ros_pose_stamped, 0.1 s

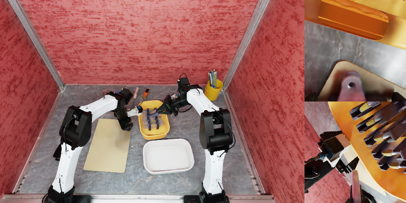R 412 -101 150, 1 78 -62, -43 -56 -71, 7. L 413 85 21, 4 -12 -99, -90 -43 1, 78. Camera -128 -62 888, 63 0 -77, 0 -100 0
right_pose: {position: {x: 0.4117, y: -0.1011, z: 0.1495}, orientation: {x: -0.878, y: 0.201, z: 0.091, w: 0.424}}
right_gripper: {position: 0.0075}
left_pose: {position: {x: 0.4131, y: 0.0850, z: 0.0213}, orientation: {x: 0.843, y: -0.534, z: 0.052, w: 0.041}}
left_gripper: {position: 0.0785}

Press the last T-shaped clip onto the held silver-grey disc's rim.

right_pose: {position: {x: 0.4118, y: -0.1011, z: 0.1497}, orientation: {x: -0.878, y: 0.201, z: 0.091, w: 0.424}}
right_gripper: {position: 0.0000}
left_pose: {position: {x: 0.4140, y: 0.0816, z: 0.0213}, orientation: {x: 0.843, y: -0.534, z: 0.058, w: 0.039}}
left_gripper: {position: 0.0794}
